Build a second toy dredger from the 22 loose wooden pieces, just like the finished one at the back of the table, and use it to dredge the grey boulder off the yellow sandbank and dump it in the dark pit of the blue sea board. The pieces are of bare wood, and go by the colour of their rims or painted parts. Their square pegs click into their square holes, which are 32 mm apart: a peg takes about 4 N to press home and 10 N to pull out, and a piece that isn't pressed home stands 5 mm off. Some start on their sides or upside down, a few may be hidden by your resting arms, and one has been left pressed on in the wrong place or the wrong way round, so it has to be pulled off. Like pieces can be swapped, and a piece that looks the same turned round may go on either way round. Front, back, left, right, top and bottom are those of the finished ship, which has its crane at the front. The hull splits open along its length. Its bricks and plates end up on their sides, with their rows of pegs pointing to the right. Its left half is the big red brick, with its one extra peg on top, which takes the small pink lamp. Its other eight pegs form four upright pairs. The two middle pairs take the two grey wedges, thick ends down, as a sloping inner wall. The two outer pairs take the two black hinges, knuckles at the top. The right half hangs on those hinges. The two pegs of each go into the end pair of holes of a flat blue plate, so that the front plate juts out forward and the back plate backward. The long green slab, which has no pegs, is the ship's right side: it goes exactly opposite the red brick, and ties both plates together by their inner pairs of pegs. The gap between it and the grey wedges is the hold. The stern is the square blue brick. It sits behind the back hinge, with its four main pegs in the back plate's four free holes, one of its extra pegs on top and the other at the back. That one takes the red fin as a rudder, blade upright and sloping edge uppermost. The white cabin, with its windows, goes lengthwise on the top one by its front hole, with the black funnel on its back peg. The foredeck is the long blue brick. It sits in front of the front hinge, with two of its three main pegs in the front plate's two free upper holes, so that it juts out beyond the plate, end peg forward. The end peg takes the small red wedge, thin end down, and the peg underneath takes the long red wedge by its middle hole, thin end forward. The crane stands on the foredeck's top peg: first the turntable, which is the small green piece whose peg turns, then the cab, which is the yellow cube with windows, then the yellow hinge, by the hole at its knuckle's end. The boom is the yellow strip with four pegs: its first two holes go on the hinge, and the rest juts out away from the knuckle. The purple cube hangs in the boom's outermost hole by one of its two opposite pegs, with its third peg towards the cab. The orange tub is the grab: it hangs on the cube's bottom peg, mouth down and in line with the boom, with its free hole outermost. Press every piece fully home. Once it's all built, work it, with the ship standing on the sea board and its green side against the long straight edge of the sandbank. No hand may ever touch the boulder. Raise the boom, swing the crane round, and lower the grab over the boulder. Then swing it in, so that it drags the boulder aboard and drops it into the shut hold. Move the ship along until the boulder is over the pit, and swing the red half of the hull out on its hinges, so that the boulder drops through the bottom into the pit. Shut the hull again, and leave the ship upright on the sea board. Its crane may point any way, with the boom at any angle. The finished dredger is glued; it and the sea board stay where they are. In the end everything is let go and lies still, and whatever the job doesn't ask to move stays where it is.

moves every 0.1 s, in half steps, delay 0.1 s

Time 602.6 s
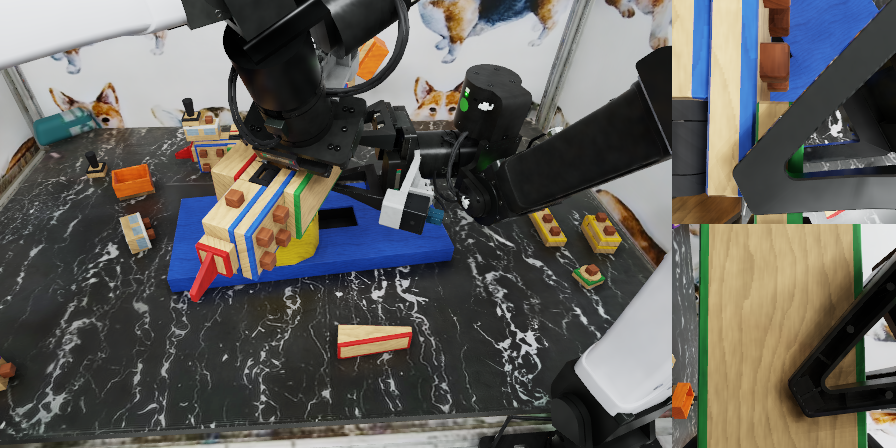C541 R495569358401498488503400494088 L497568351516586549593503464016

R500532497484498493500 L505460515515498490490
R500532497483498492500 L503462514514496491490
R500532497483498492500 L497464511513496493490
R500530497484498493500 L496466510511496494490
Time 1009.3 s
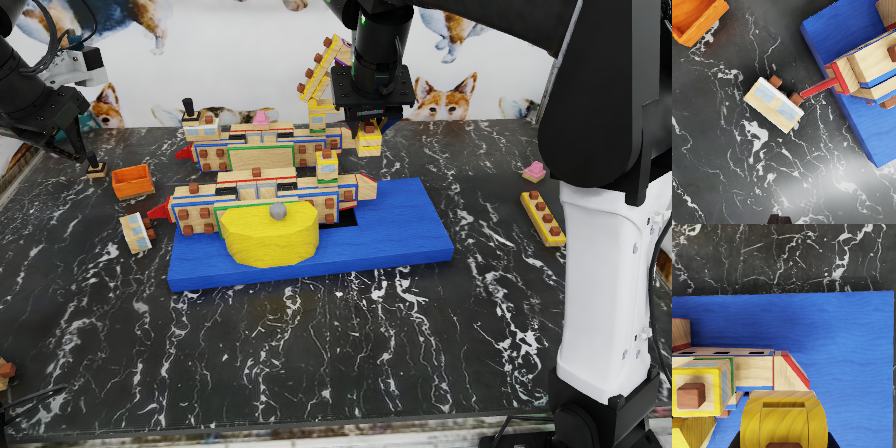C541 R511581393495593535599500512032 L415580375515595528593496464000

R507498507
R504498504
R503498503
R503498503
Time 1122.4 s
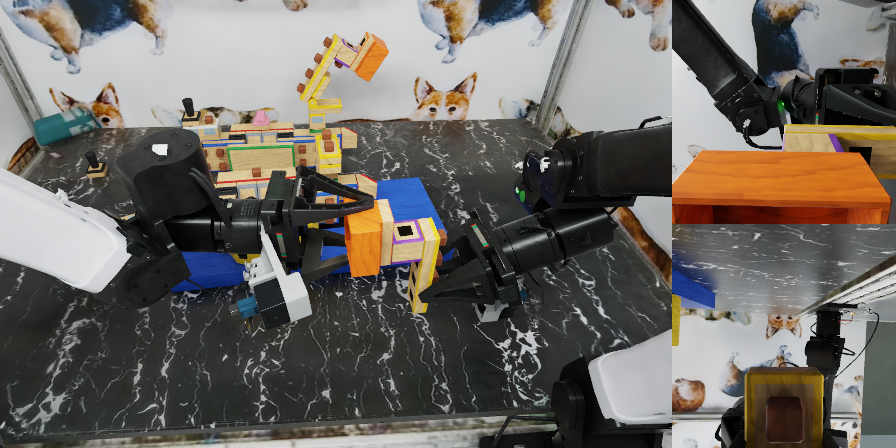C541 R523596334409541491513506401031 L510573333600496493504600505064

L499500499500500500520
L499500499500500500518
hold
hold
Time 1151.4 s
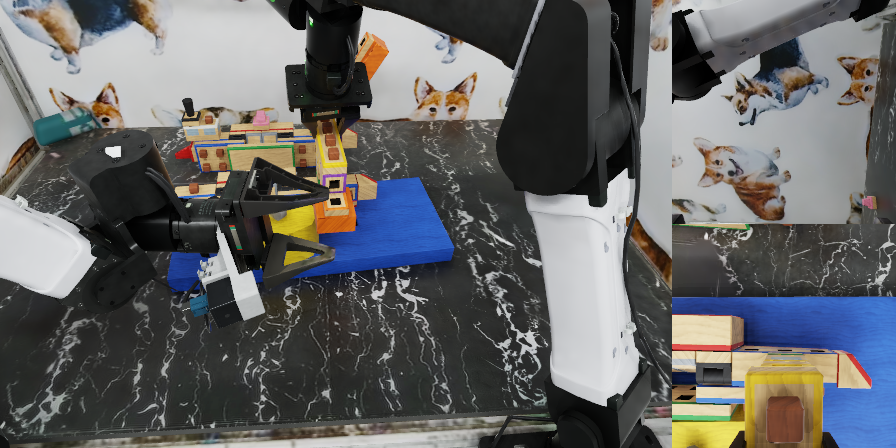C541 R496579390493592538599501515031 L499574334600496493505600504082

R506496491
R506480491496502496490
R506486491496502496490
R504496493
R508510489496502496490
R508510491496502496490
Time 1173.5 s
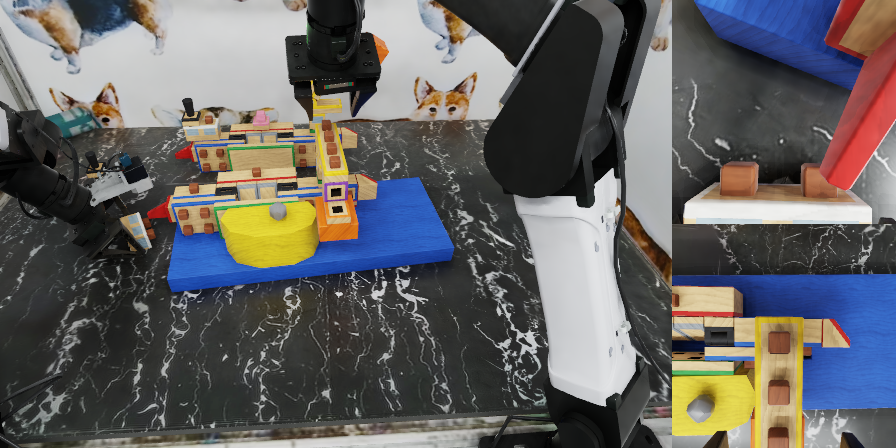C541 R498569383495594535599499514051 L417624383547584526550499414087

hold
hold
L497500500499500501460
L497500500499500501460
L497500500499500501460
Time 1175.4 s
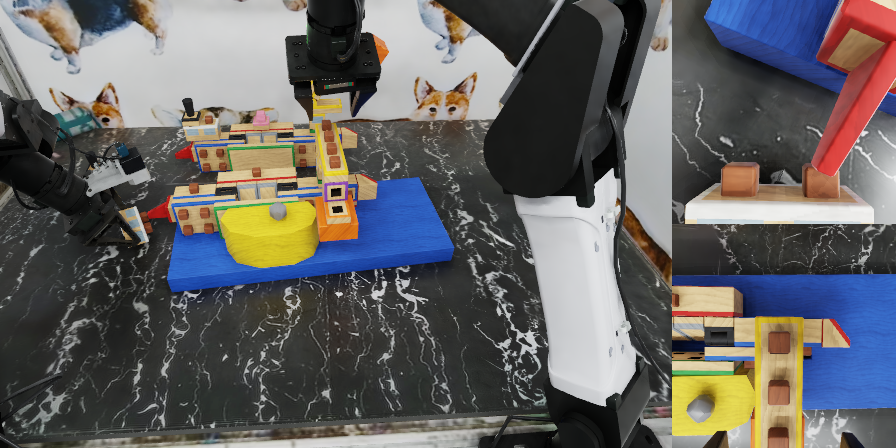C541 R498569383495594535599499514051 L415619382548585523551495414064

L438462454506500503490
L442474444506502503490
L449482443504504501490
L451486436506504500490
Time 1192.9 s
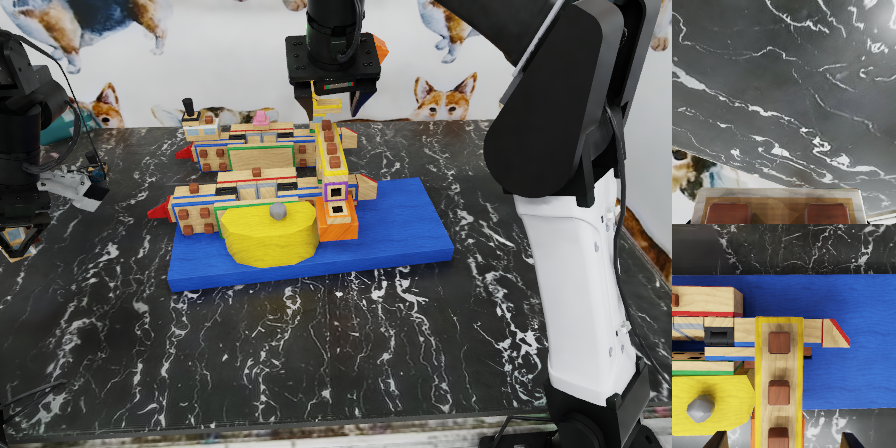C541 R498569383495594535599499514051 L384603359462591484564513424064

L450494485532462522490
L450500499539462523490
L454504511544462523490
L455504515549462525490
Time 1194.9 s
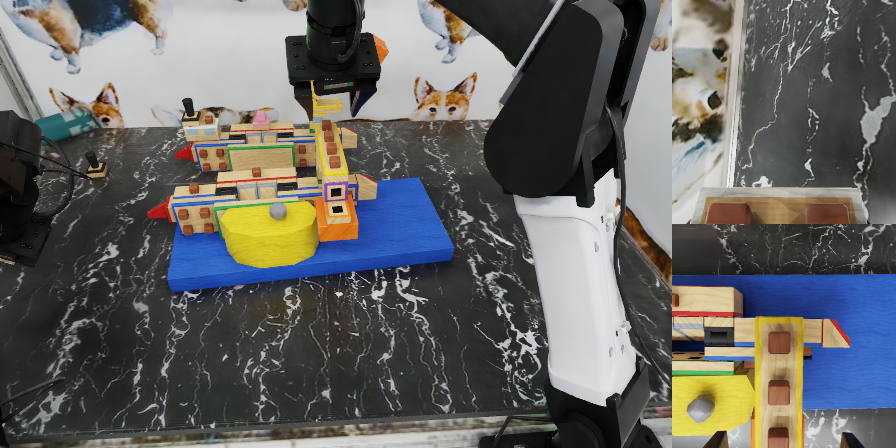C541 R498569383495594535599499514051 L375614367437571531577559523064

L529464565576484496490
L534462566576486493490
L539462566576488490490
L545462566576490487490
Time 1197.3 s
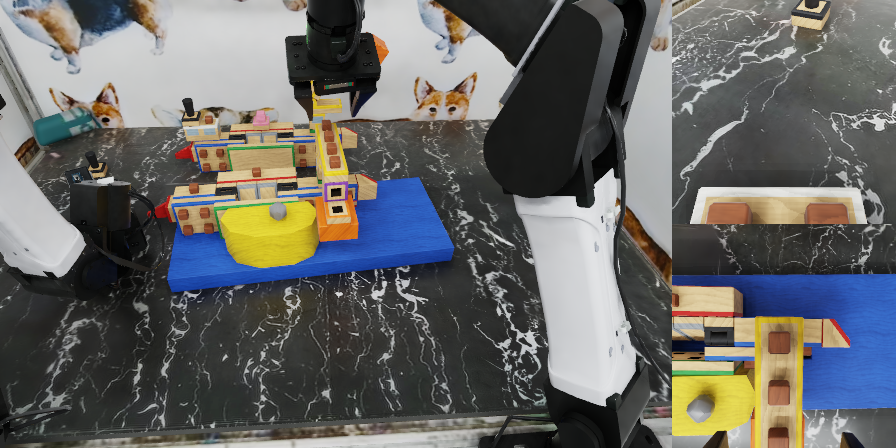C541 R498569383495594535599499514051 L401623387450541576584503554064

L501512493
L503510491
L503510491
L503510491
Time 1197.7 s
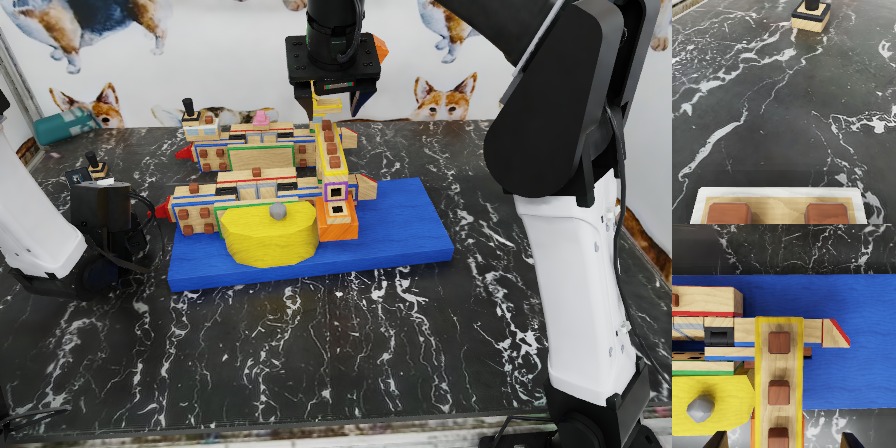C541 R498569383495594535599499514051 L401623387450541576584503554064

L503510491
L503510491
L503510491
L503510491
L503510491
L503510491
L501510493
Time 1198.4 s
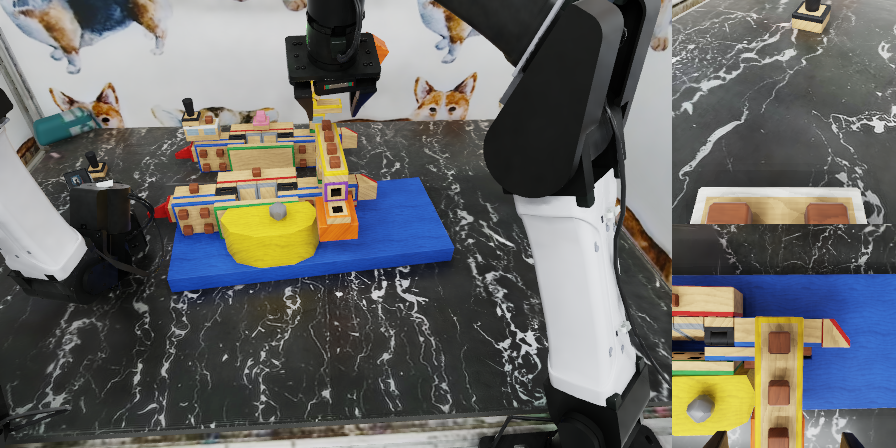C541 R498569383495594535599499514051 L401623387450540577584501554064

L501510493
L503510494
L503510494
L503510494
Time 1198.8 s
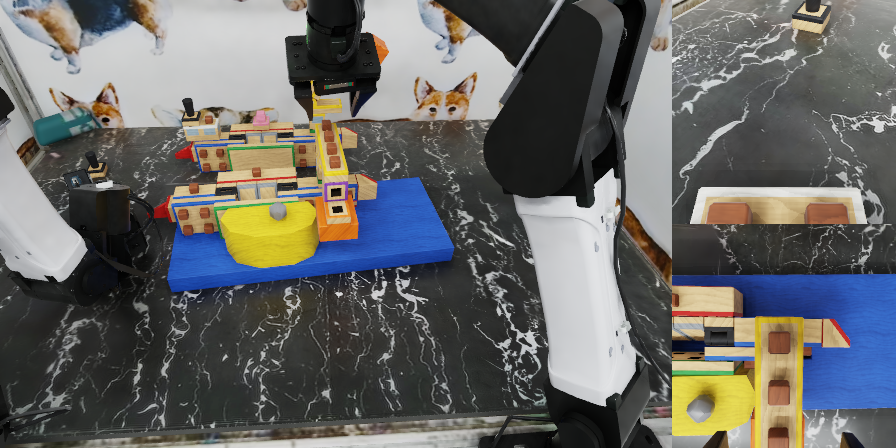C541 R498569383495594535599499514051 L401623386450540577584501554064

L503510494
L503510494
L501510493
L503508494
L501508496
L501508496
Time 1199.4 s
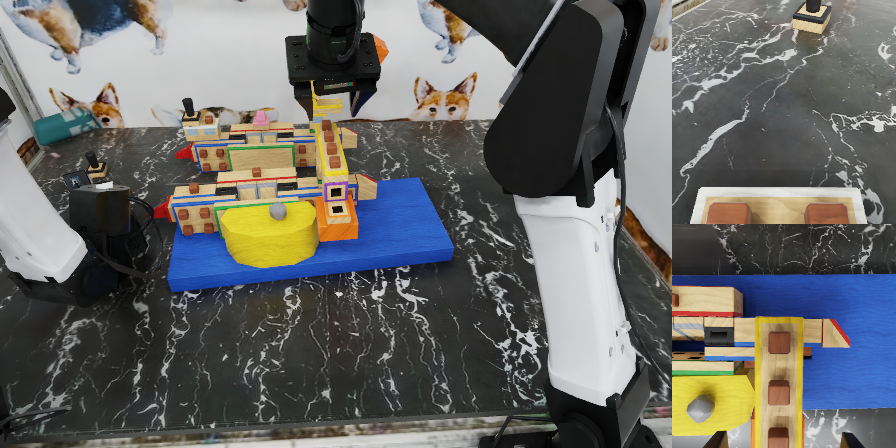C541 R498569383495594535599499514051 L401623386450539577584501554064

L501508496
L501508496
L501508496
L501508496
L501504499497500500490
L500498500500500500490
L501498501501500499520
L501498501501500499520
L500498500500500500519
L502490507
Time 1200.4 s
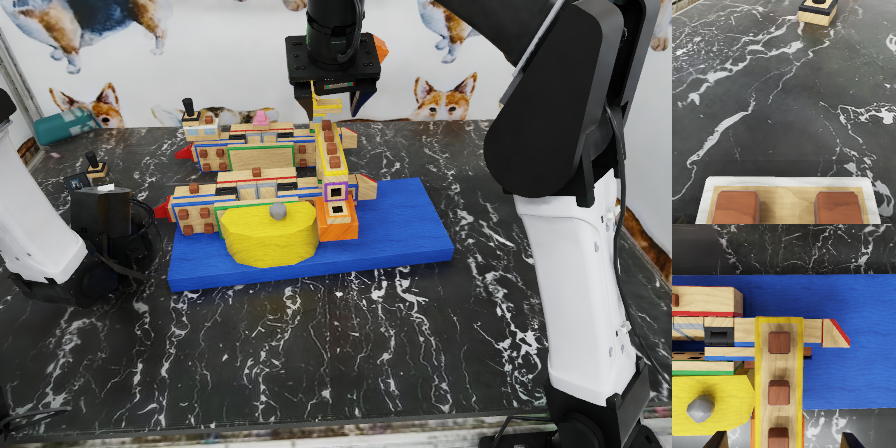C541 R498569383495594535599499514051 L401624385449541576584502555082

L503490508
L503490508
L503492508
L503492508
L503490508
L503492508
L503492508
L503492508
L503492508
L503490508
L503490508
L502490507
L502490507
L502490507
L502490507
L502490507
L502490507
L502492507
L502492507
L502492507
L502492507
L502492507
L500492506
L499492504
L499492504
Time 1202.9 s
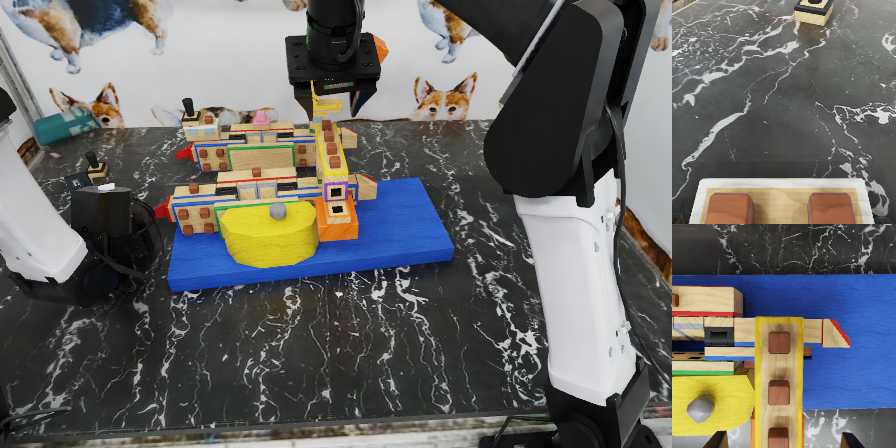C541 R498569383495594535599499514051 L401624386450541576584502554083

L500492503
L500492503
L508484489
L518478473
L526470459
L523464450507494498500
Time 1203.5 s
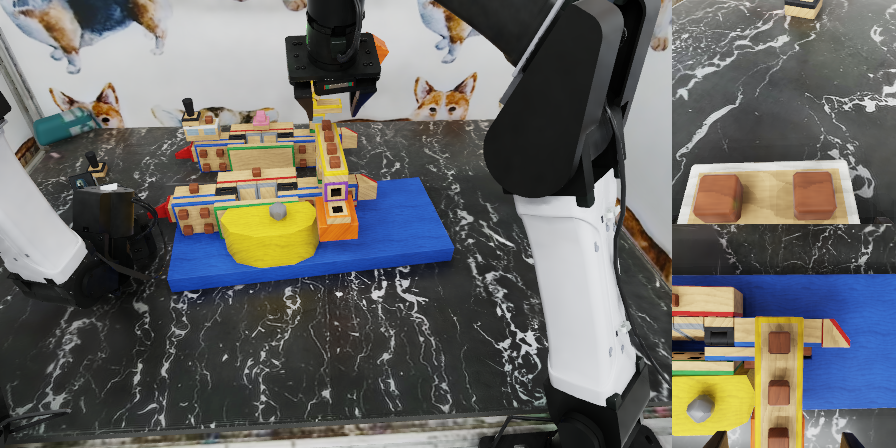C541 R498569383495594535599499514051 L406623382454543578587504549083

L497434463502488510494
L475410474496484521494
L452400490485484533489
L441406501475486540492
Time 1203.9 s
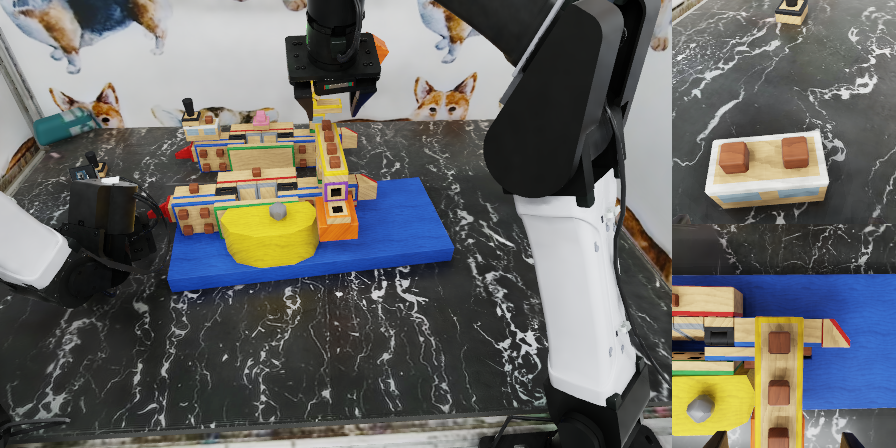C541 R498569383495594535599499514051 L406610380451542577586512549073

L429426501465488544489
L425438497458490546493
L428440494456496543490
L432432498457500539493
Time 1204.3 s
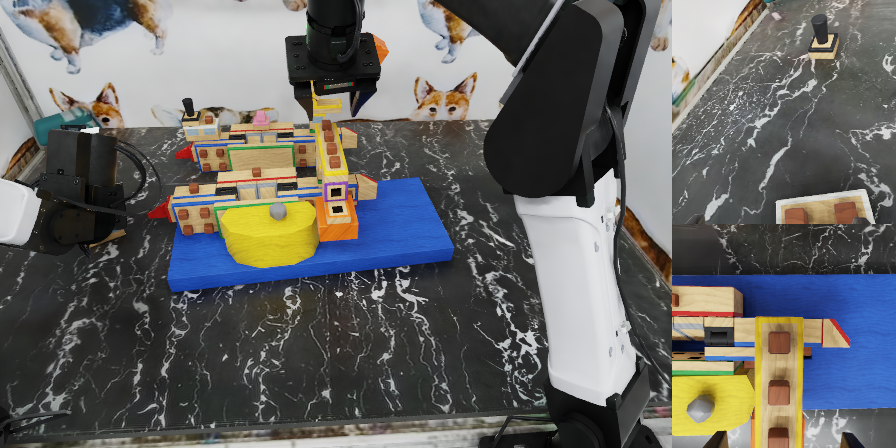C541 R498569383495594535599499514051 L398603381443546568582535545062

L436430500457504536500
L443432501457508530500
L450440499455512526500
L453444497455514523500
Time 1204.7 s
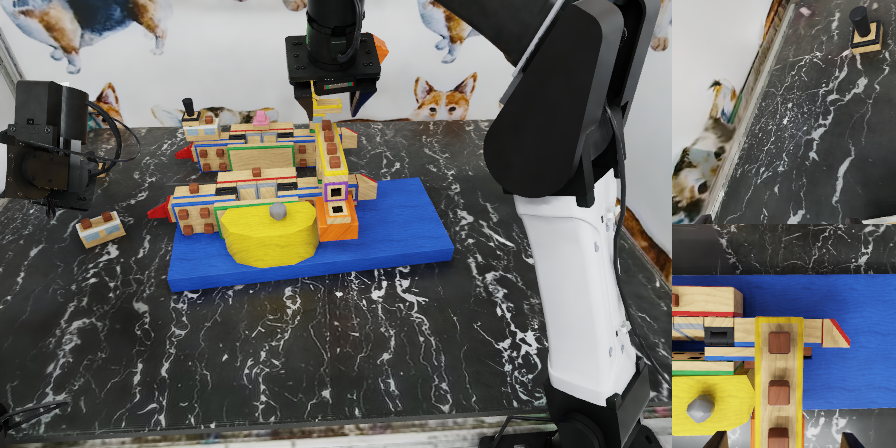C541 R498569383495594535599499514051 L390594383438552559577557530058

L459446496455518521500
L463448498455520518500
L469454498456524514500
L473462499456526511500
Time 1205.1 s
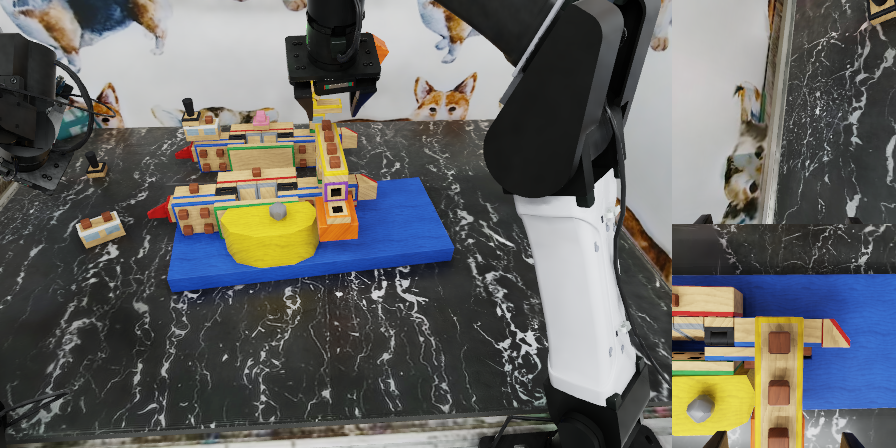C541 R498569383495594535599499514051 L384585383440560553574567507058

L480476498455528506500
L486484500453530502500
L492490500456530497500
L496492501457532495500
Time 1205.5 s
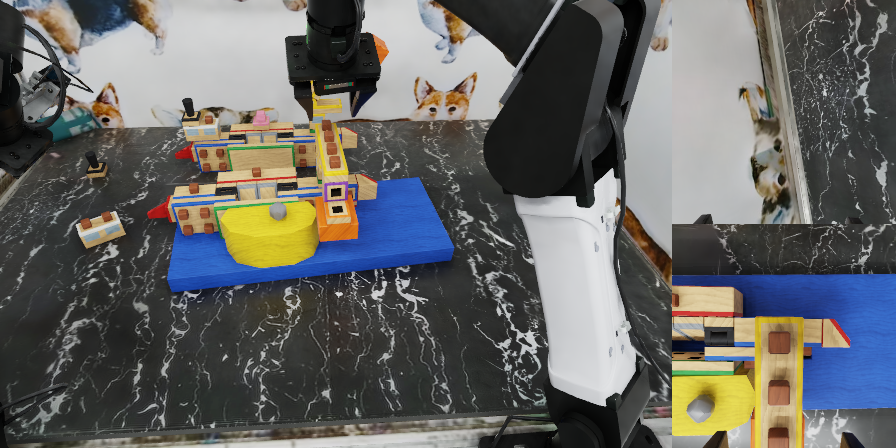C541 R498569383495594535599499514051 L382582383447571546572566480058

L503496500460532489500
L507500501462534488500
L514506503463534484500
L518512504466534481500
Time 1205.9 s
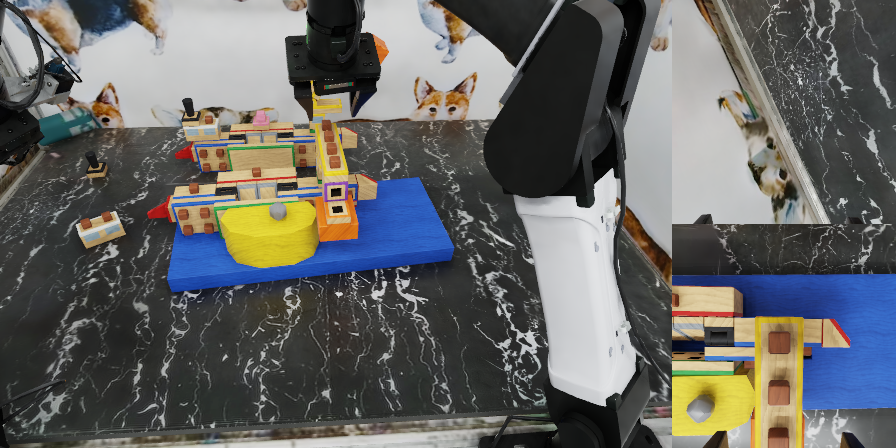C541 R498569383495594535599499514051 L384581383462585537570553452058

L526518505467534477500
L528522505470532474500
L535526506473532471500
L540530508474532469500
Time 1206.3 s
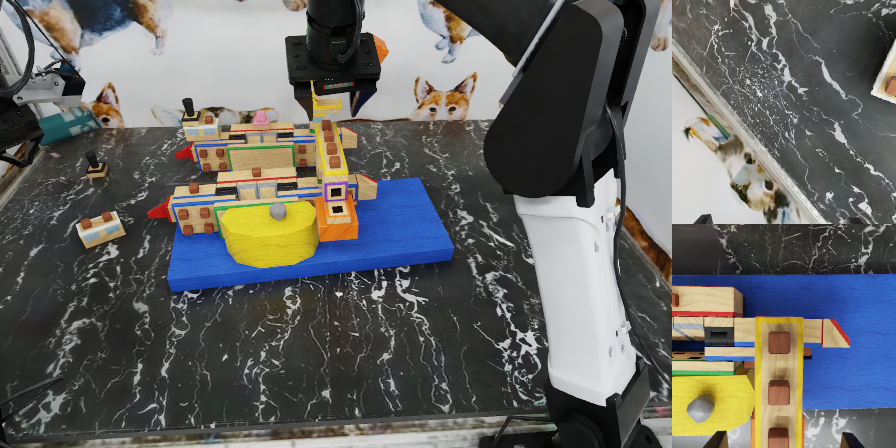C541 R498569383495594535599499514051 L388584384480594527566534432058

L544538509475530465500
L548544513475528462500
L551558513479524461500
L550566512482522464500
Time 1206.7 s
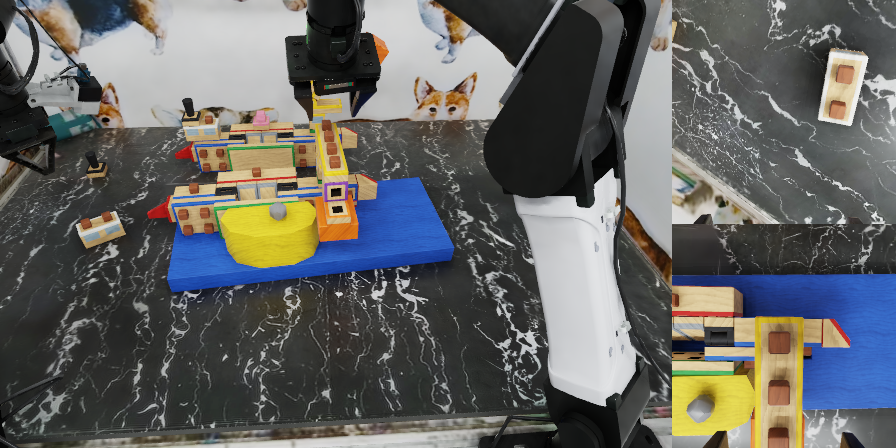C541 R498569383495594535599499514051 L396591386501599516559513420058

L544562509487516468500
L531556508493510476500
L523554505495504485500
L516550504498502490500
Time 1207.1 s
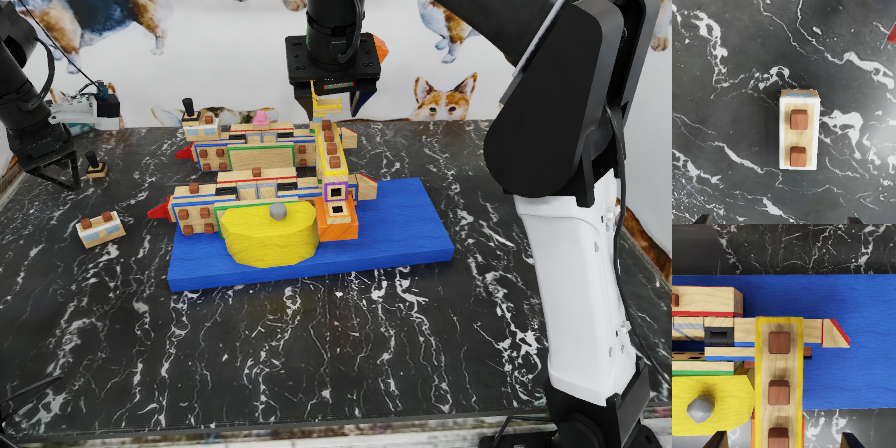C541 R498569383495594535599499514051 L401598386512599510554501416058

L510546510501500493500
L506538514503500494500
L505534515
L503532514
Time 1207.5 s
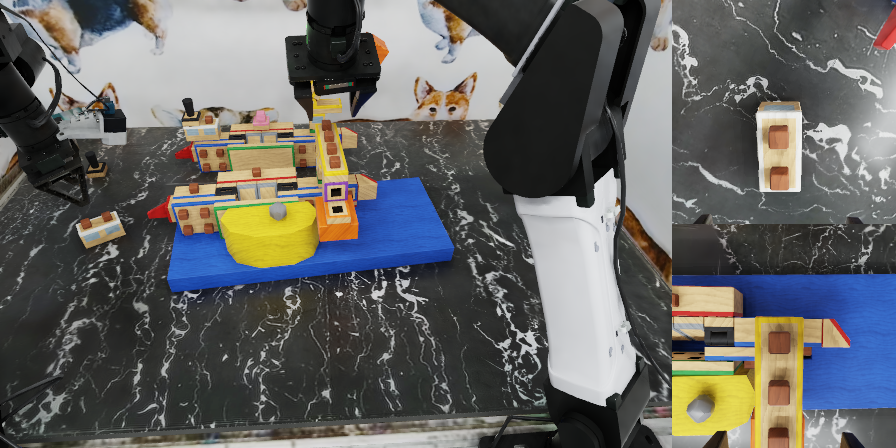C541 R498569383495594535599499514051 L402603385515598509553499415058

L504532513501498496500
L503532511
L504532510
L503528508
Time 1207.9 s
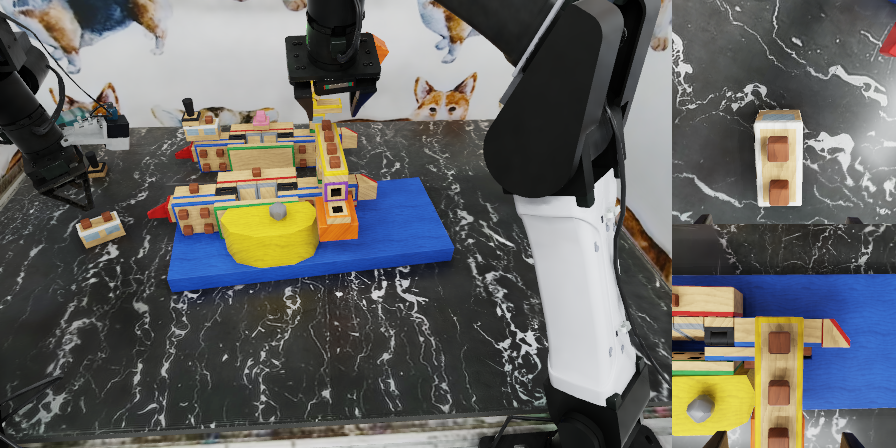C541 R498569383495594535599499514051 L403606385517598509553498415058

L502520510
L502514513
L500512511
L502512510
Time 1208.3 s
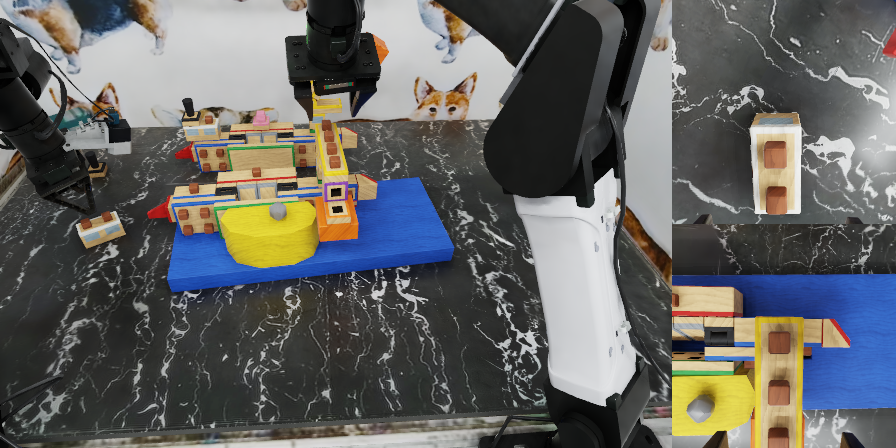C541 R498569383495594535599499514051 L403607385517598509553498415058

L502512510
L502512510
L502512510
L502512510
L502514510
L502512507
L500508506
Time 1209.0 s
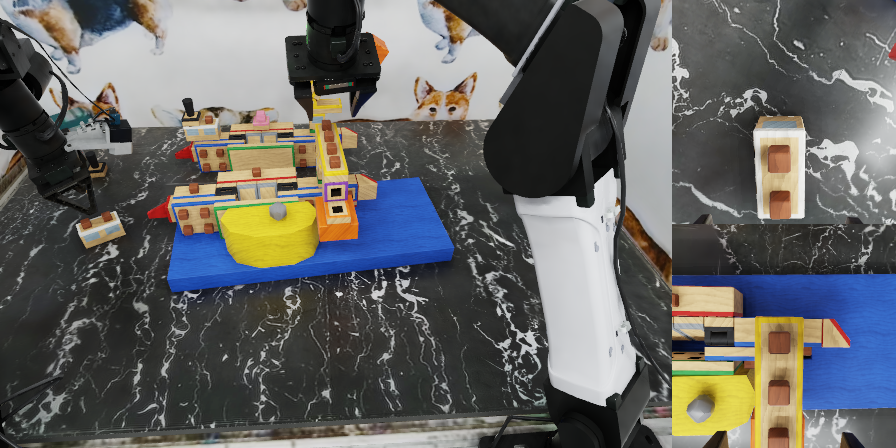C541 R498569383495594535599499514051 L403608386517598509553499415058

L500506503
L501506501
L500506503
L501506501
L501506501
L501506501
L500506500
L500506500
L500506500
L500506500
L500506500
L500506500
hold
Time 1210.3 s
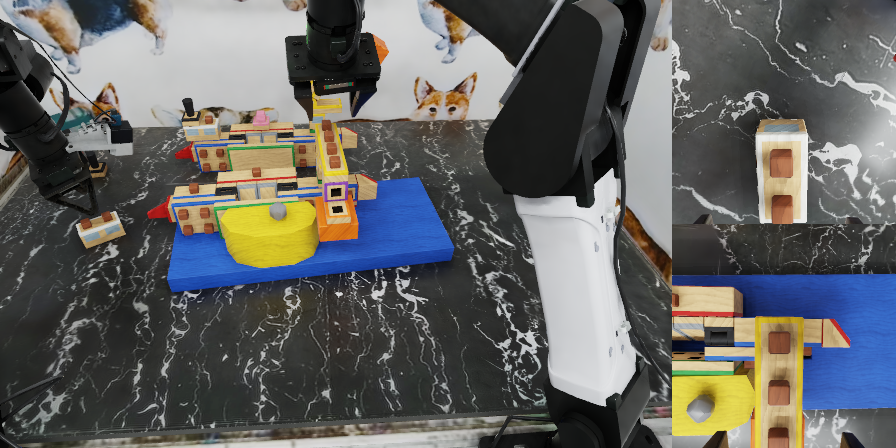C541 R498569383495594535599499514051 L403608386517598510553499415058

hold
hold
hold
L504522504
L509540506
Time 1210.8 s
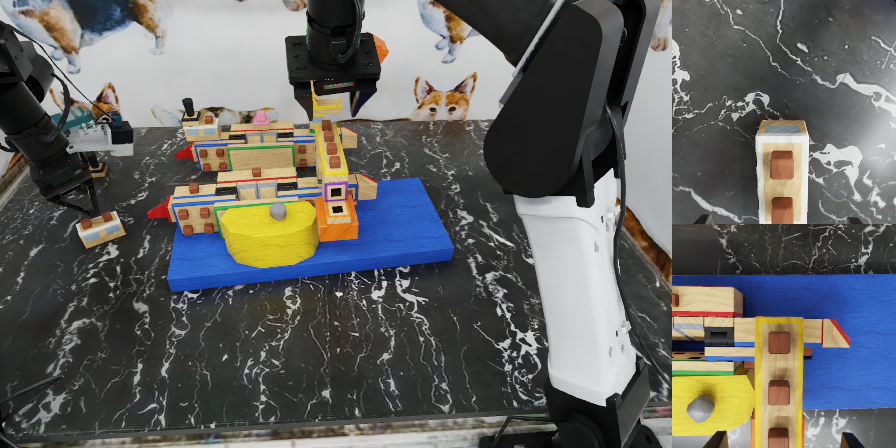C541 R498569383495594535599499514051 L403609386517598510554499416058

L510550507
L507534510
L503522514
L502516516506498503500
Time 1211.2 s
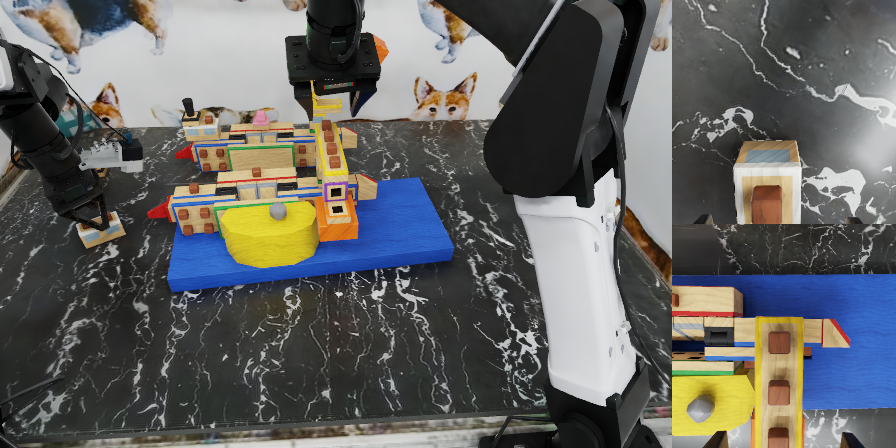C541 R498569383495594535599499514051 L405616386517598508554497416058

L503520511
L504520507
L502518507
L499516507
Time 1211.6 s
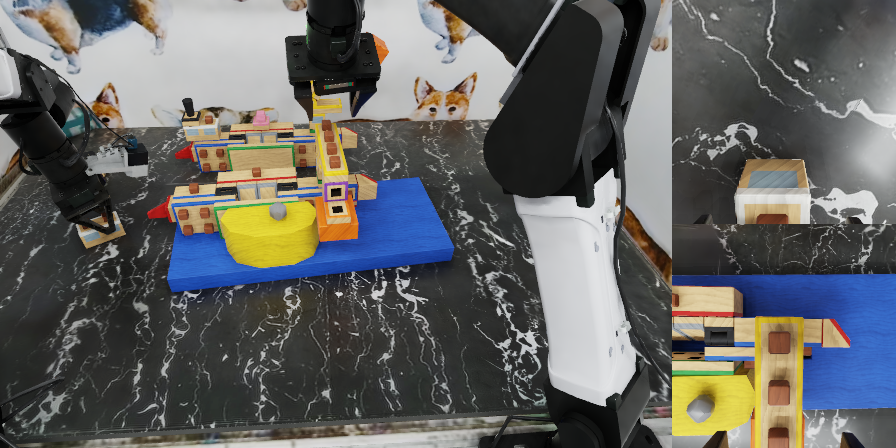C541 R498569383495594535599499514051 L406620387517598508554498416058

L499516507
L500512506
L499510504
L499506504
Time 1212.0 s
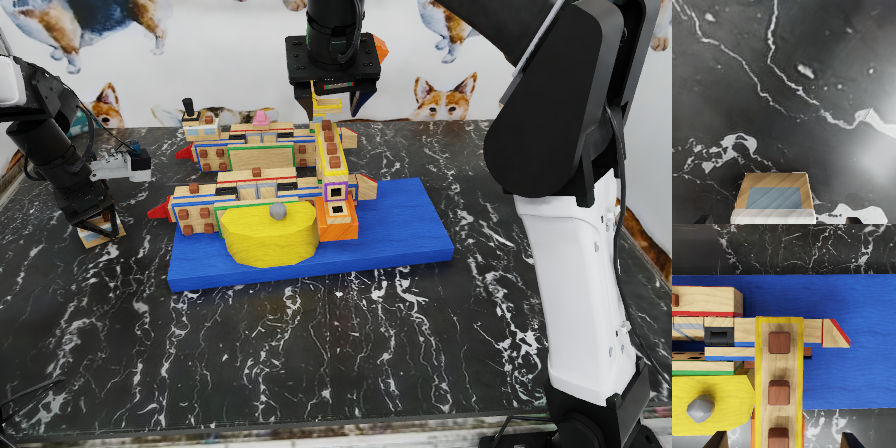C541 R498569383495594535599499514051 L406622387517598509555498416058

L497504503
hold
hold
hold
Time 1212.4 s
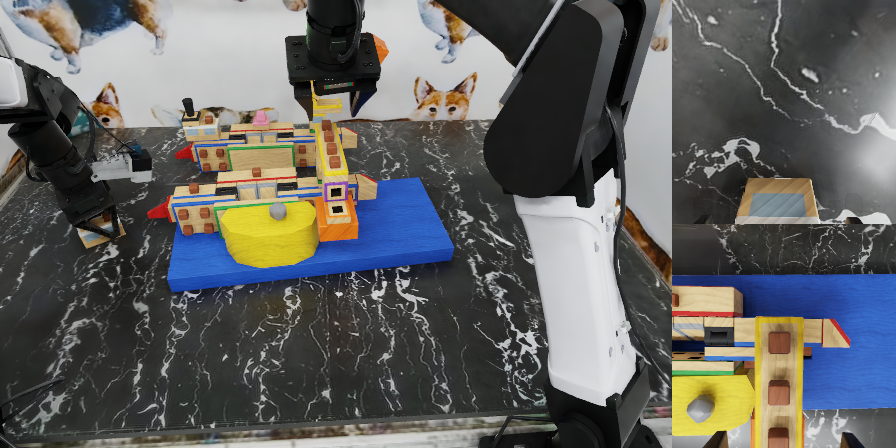C541 R498569383495594535599499514051 L406622388517598510555499416058

hold
L499500499500500500460
L499500499500500500460
L499500499500500500461
L499500499500500500469
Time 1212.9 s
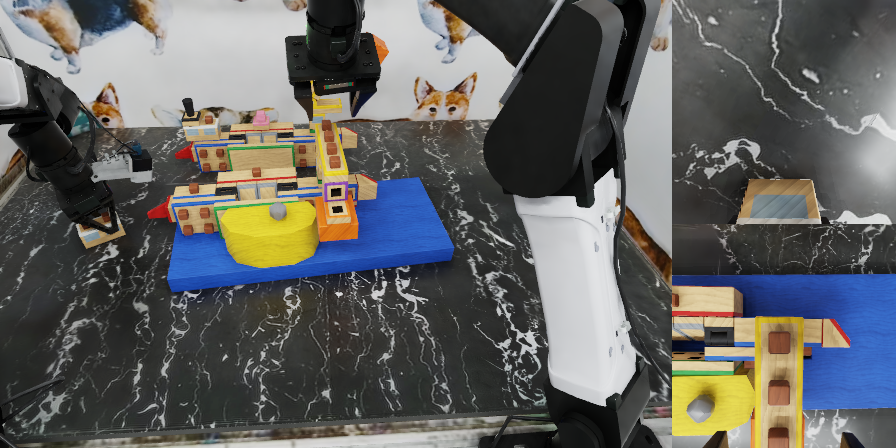C541 R498569383495594535599499514051 L406622388517598510555499416031

L499500499500500500469
L499500499500500500469
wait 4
L500488500
L500476500
L500456500
L500436500
L517400511501506501490
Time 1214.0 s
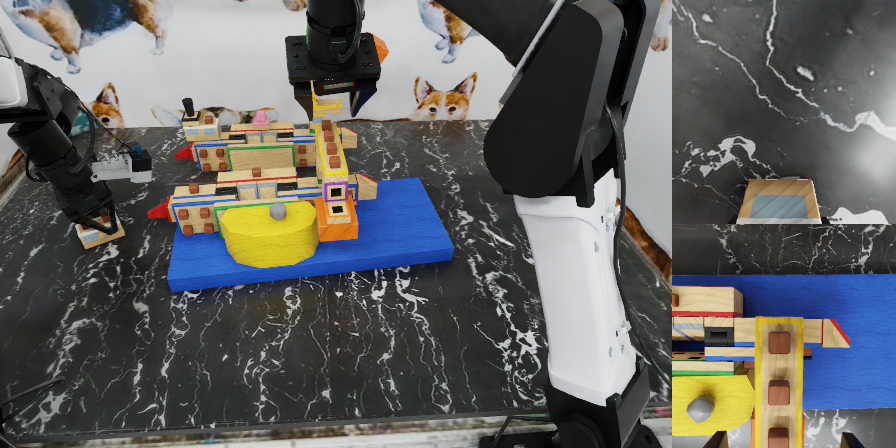C541 R498569383495594535599499514051 L406619387518598508555497416031

L533372521503512500490
L560366519503522500490
L585378507499530501490
L603408485492536500490
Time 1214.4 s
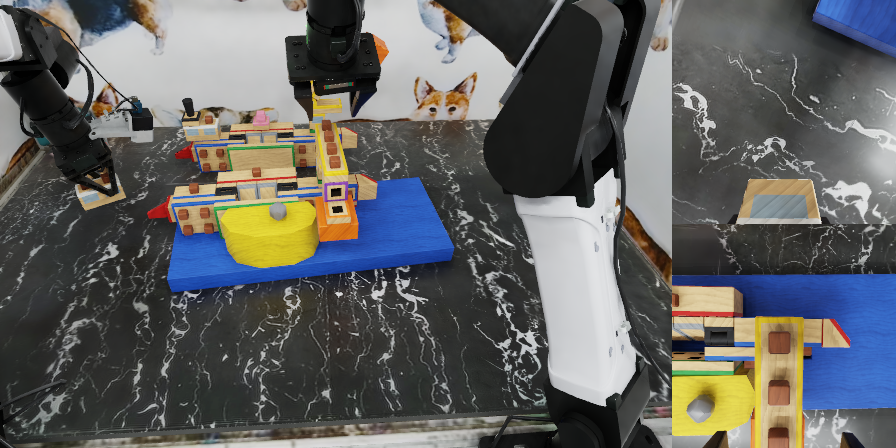C541 R498569383495594535599499514051 L413601394518598513548503412031

L610426475487540502490
L598448467487538502490
L584460467489534500490
L566468466490528502490
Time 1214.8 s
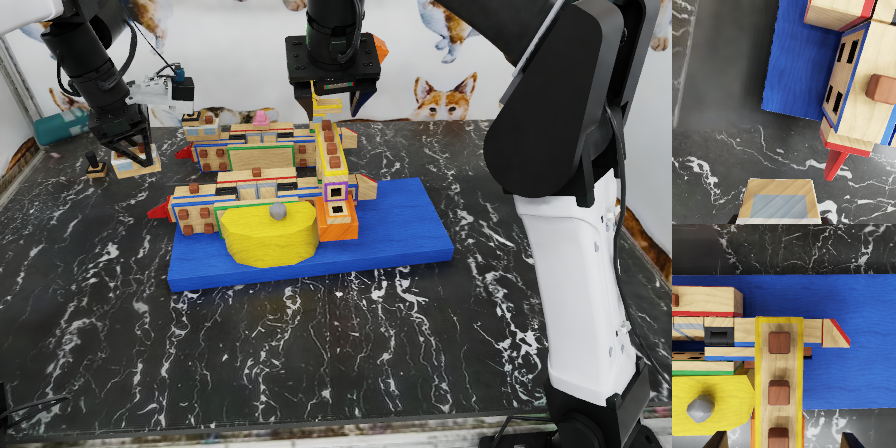C541 R498569383495594535599499514051 L431592393520598507529501404031

L548474477494522500490
L538488478496518501490
L531500480497516500490
L528504485499514499490
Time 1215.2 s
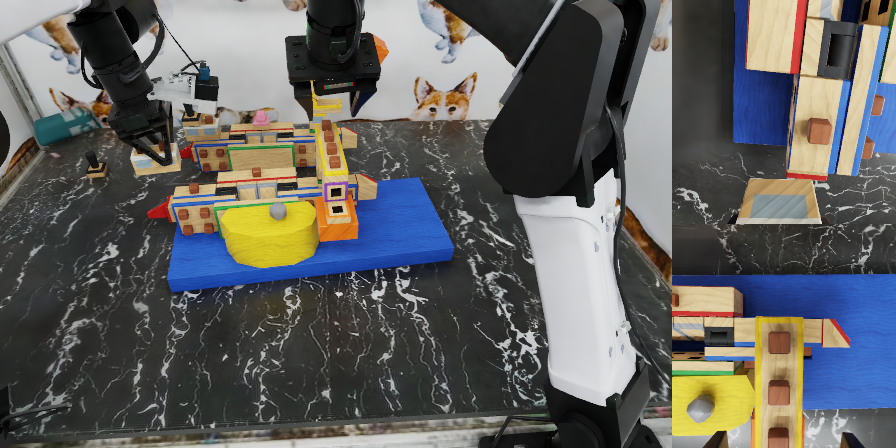C541 R498569383495594535599499514051 L438590390520598503520499402031

L527506487500512500490
L523498494504510499490
L523494497504510499490
L520490500507510498490
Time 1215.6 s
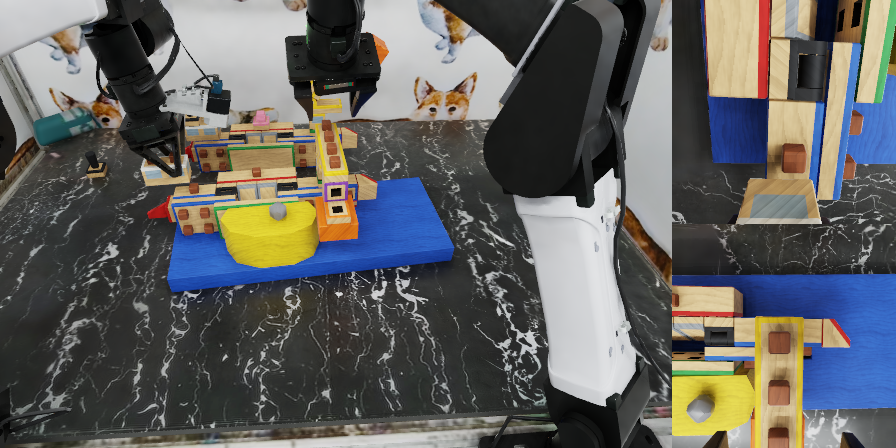C541 R498569383495594535599499514051 L442594388519598498516495401031

L520488500507510498490
L520490497506510497490
L514486497506508497490
L508484500506506497490
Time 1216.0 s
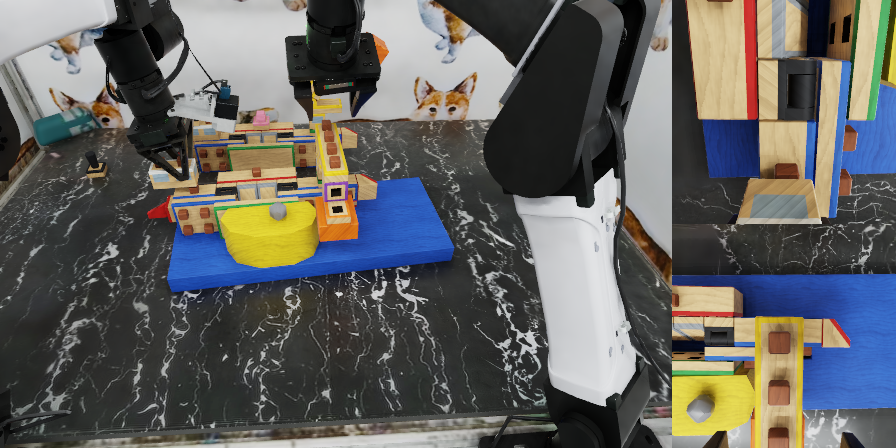C541 R498569383495594535599499514051 L444595387519598498512495401031

L506482500506504497490
L506480500506504497490
L506480500506504497490
L506480500506504497490
L506480500506504497490
L506480500506504497490
L506480500506504497490
L504480501506502497490
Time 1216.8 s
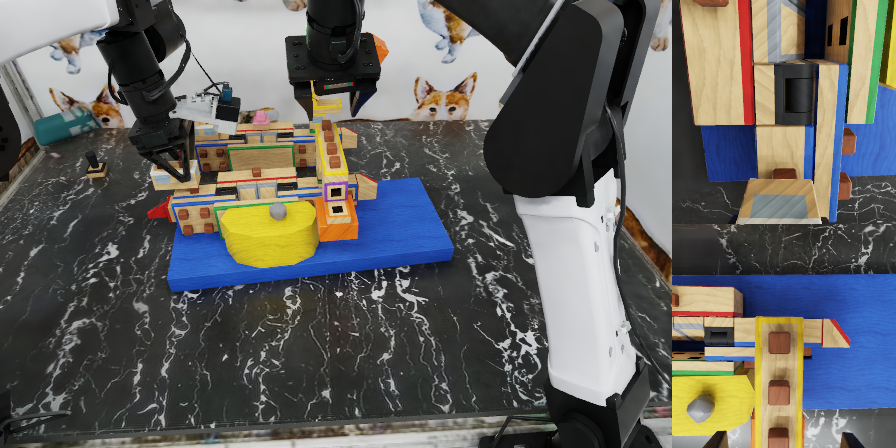C541 R498569383495594535599499514051 L444595387519598498511496401031

L503482500506502497490
L501482501
L501482501
L501482501
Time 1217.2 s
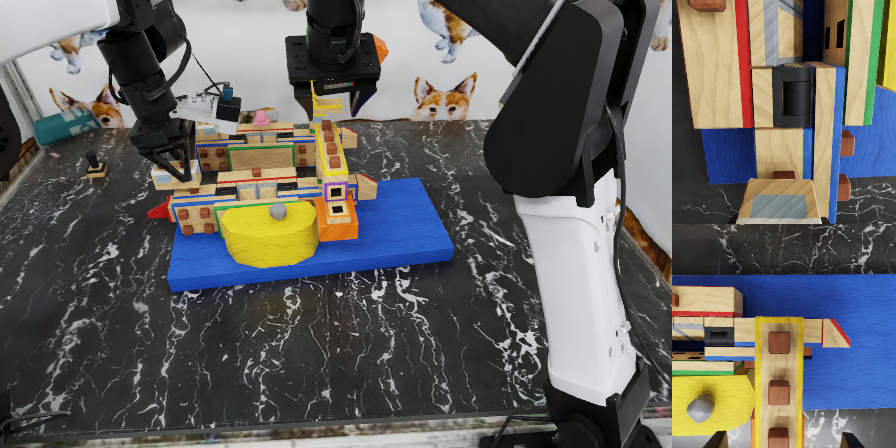C541 R498569383495594535599499514051 L445595387520598498510496401031

L501482501
L501482501
L501482501
L501482501
L501482501
L501482501
L501484501
L501486501
L501492501
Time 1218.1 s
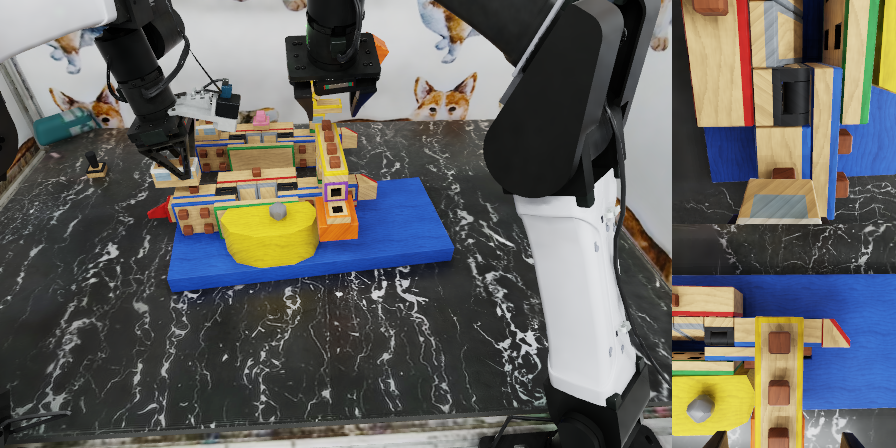C541 R498569383495594535599499514051 L445594387520598499510497401031

L500496503
hold
hold
hold
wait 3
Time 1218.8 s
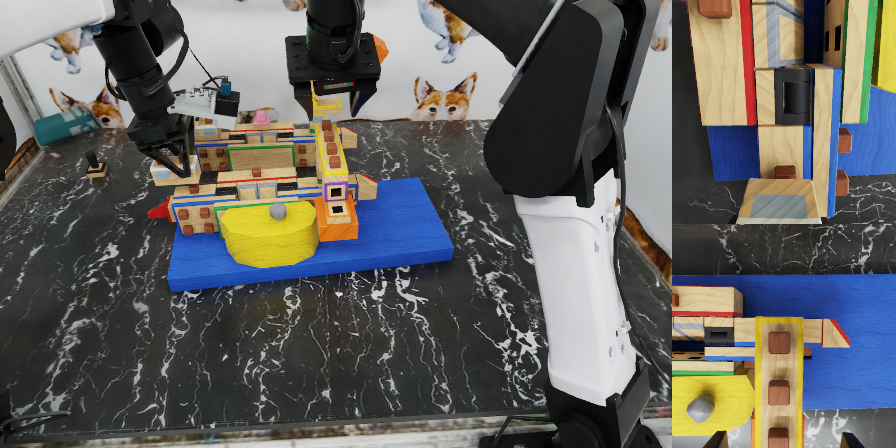C541 R498569383495594535599499514051 L445593387520598500510498401031

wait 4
L503504497500498500490
L506508494501496501490
L506514494
L504518493
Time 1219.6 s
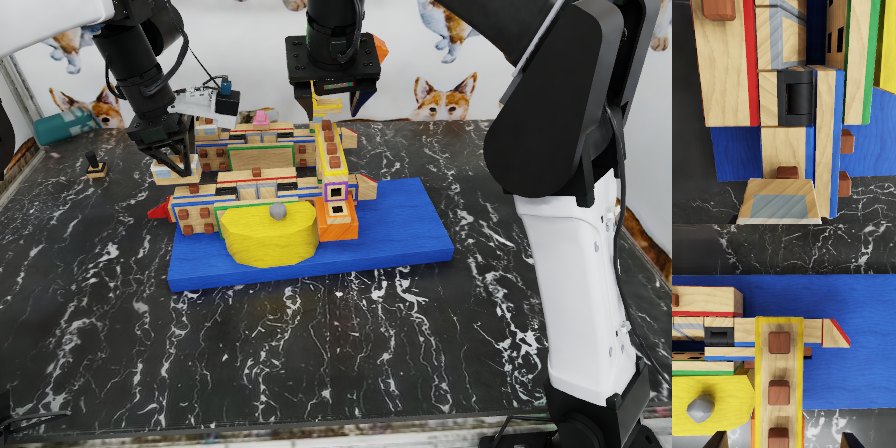C541 R498569383495594535599499514051 L445593387521598501510499400031

L501518499
L497516500
L497510500
L499508499
